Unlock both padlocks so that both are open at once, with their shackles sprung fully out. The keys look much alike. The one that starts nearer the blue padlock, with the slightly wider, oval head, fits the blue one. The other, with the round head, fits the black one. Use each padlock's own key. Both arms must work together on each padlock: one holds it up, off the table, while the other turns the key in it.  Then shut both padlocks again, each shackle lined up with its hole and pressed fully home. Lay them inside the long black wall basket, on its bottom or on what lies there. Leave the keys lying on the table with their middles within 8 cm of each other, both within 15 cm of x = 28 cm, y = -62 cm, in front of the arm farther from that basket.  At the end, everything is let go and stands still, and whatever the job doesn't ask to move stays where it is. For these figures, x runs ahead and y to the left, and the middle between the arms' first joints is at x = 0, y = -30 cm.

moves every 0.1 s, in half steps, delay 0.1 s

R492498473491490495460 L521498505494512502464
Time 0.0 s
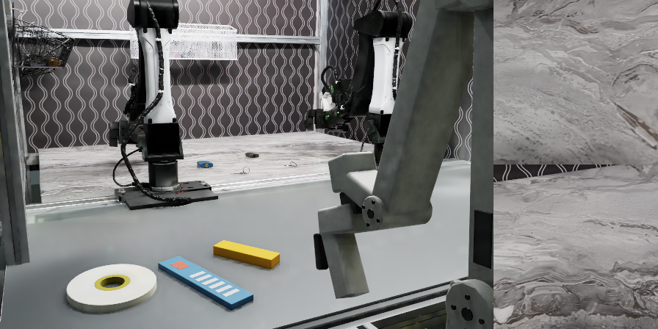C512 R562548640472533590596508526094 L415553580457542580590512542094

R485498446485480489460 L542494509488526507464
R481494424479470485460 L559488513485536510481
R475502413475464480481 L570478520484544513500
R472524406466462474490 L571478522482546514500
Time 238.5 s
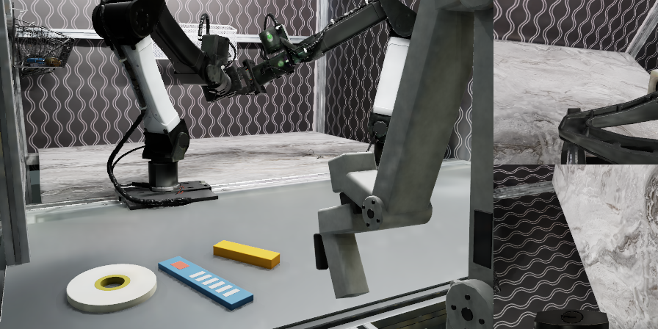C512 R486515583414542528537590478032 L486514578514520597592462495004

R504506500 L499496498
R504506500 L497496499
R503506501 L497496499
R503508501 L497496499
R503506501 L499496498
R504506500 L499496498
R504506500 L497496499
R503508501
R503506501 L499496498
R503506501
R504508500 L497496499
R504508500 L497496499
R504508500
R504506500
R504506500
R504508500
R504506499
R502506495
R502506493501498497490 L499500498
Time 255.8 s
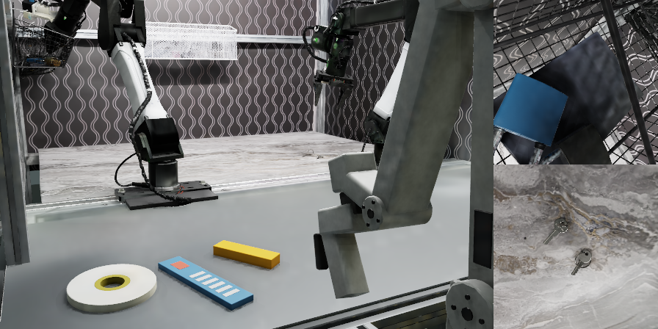C512 R561528595484597519599516503065 L359487590440567543515456589019

L538414472512500515500
L544398470515500518500
L555382459516500519500
L563372452515500522500
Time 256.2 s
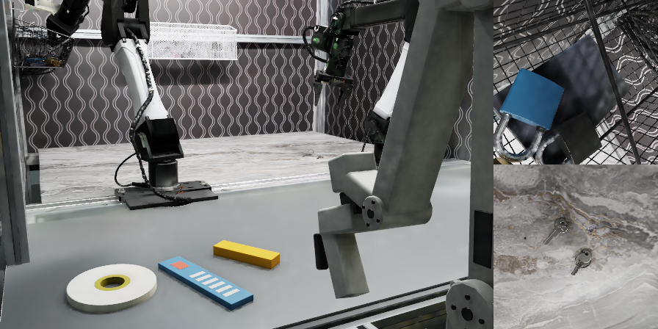C512 R561528595484597519599516503065 L362480587438563546517453587019

L566396450503504525500
L566426450489508528500
L568452450476514531500
L566462449469518536500
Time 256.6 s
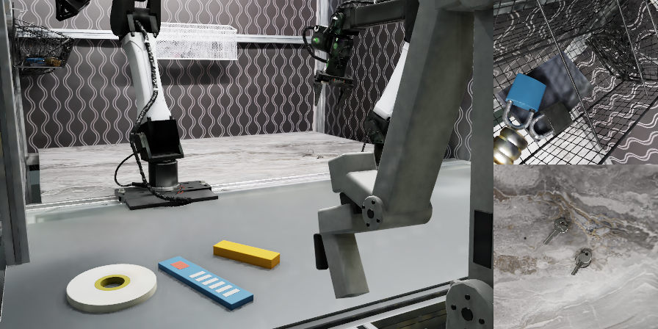C512 R561528595484597519599516503065 L372464581433554550524452584019

L562460450468520538500
L560454451467520543500
L555454455469518542500
L549458460472516539500
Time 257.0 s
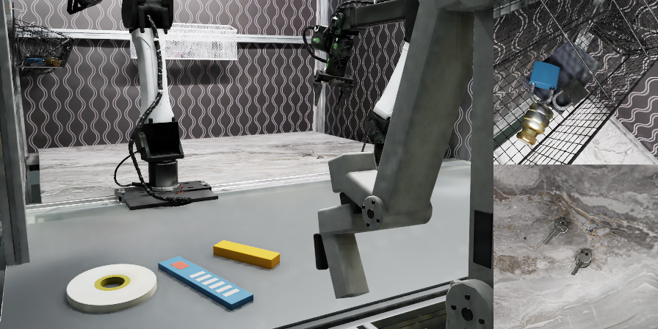C512 R561528595484597519599516503065 L383461574431552550540470587019

L538466466476514533500
L520476475483508524500
L518482480485506521500
L519482482486506520500
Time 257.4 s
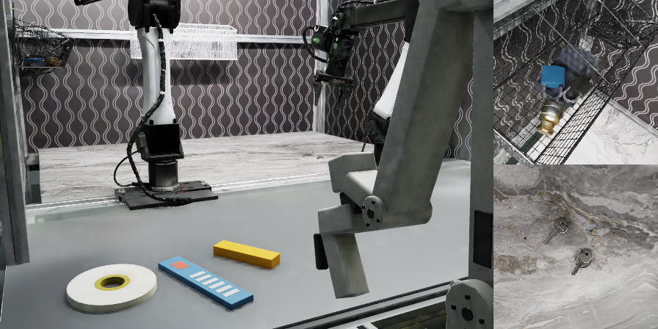C512 R561528595484597519599516503065 L389457569428548550549485586019

L521484483488506518500
L520478479491506516500
L517478478491504516500
L518482480491504516500
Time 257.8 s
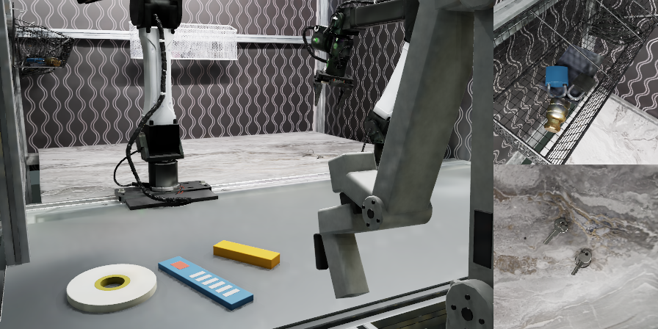C512 R561528595484597519599516503065 L391456568427547550553492585019

L519486482491504514500
L515488483492504514500
L510488487495502510500
L506490489497500508500
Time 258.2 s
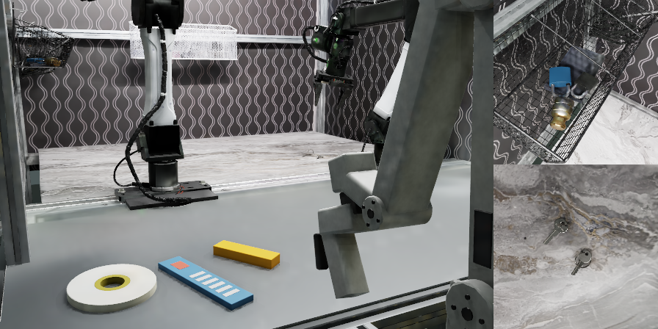C512 R561528595484597519599516503065 L393455566426546550555497584019

L506490493498500507500
L504490494498500507500
L504490494498500507500
L504490494500500506500
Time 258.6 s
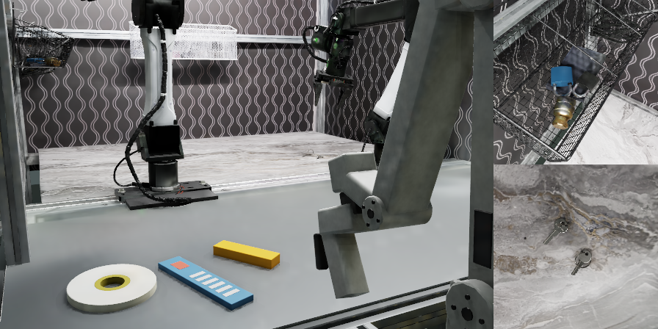C512 R561528595484597519599516503065 L394455566426546549555499583019

L504490494500500506500
L504490494500500506500
L504490494500500506500
L504490494
L504490494
L504490494
L503490497
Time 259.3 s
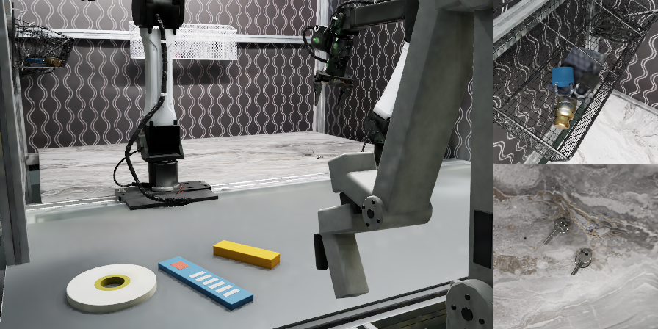C512 R561528595484597519599516503065 L394454566426545549555500583019

L501494497
hold
hold
hold
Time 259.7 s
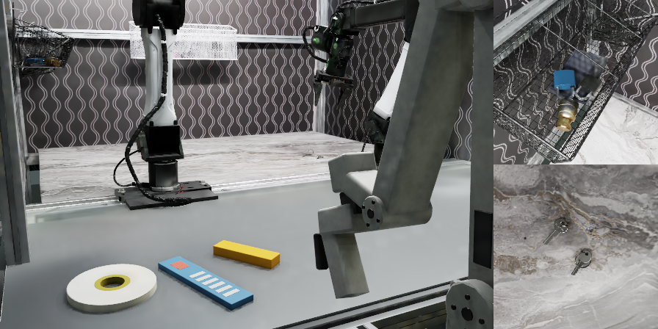C512 R561528595484597519599516503065 L394454565425544549555500583019

hold
hold
hold
hold
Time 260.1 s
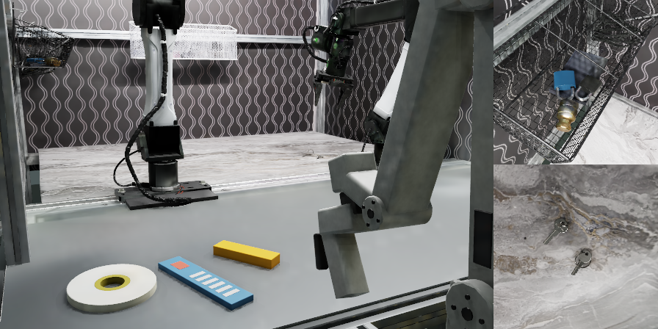C512 R561528595484597519599516503065 L394453565425544549555500583019

hold
hold
hold
hold
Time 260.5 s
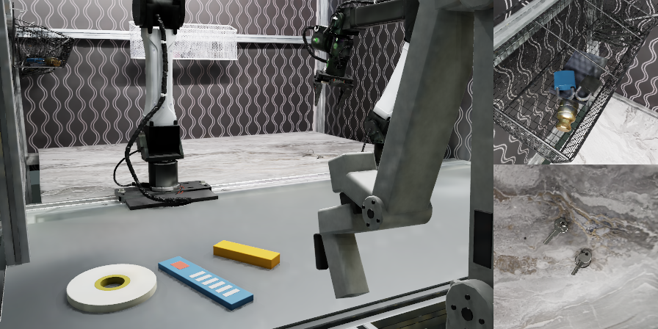C512 R561528595484597519599516503065 L394453565425544549555500583019

hold
hold
hold
hold
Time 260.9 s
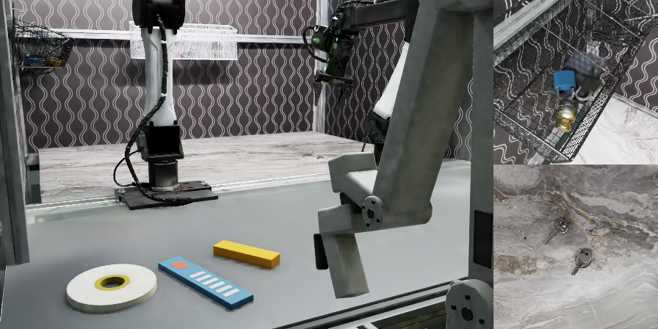C512 R561528595484597519599516503065 L394453565425544550555500583019

done
